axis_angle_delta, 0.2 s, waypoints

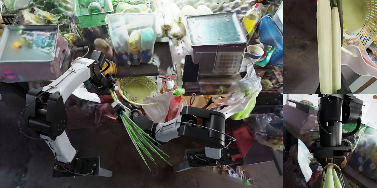R 245 101 81, 82 57 5, 53 -79 30, 24. L 334 132 3, -1 -37 -93, 53 -79 31, 16. Camera -83 10 751, 47 -3 -88, -7 -100 -1

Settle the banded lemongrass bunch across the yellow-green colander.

right position: 0.2 0.0 0.1; rotation: 0.91 0.39 -0.15 0.1; gripper: 2.1
left position: -0.1 -0.2 0.1; gripper: 0.0
